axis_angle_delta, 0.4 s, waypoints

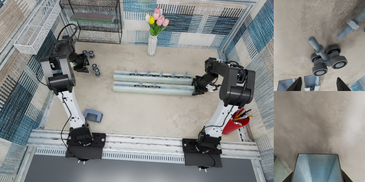R 340 -302 26, 0 26 -97, -100 0 1, 55. L 425 375 87, 22 -29 -93, 97 10 20, 50. Camera -191 41 877, 51 1 -86, 6 -100 2

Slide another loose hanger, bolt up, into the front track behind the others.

right position: -0.2 -0.1 -0.5; rotation: -0.68 0.72 0.14 0.7; gripper: 4.5
left position: 0.2 0.4 0.0; rotation: -0.25 0.14 0.96 23.3; gripper: 5.0
